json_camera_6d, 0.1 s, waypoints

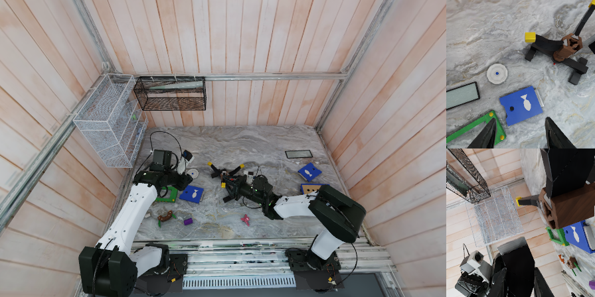R 9 139 826, -82 -33 47, -6 86 51, 27. L -160 122 805, 34 11 93, 83 43 -36, 52. Camera 880, 0 -63 -78
{"right": {"position": [0.009, 0.139, 0.826], "rotation": [0.570, -0.390, 0.723, -0.060, 0.858, 0.510], "gripper": 0.027}, "left": {"position": [-0.160, 0.122, 0.805], "rotation": [0.441, -0.896, -0.059, 0.829, 0.431, -0.357], "gripper": 0.052}}

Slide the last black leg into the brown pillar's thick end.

{"right": {"position": [0.011, 0.148, 0.843], "rotation": [0.593, -0.357, 0.722, -0.052, 0.877, 0.477], "gripper": 0.012}, "left": {"position": [-0.160, 0.123, 0.806], "rotation": [0.444, -0.894, -0.062, 0.827, 0.435, -0.356], "gripper": 0.052}}
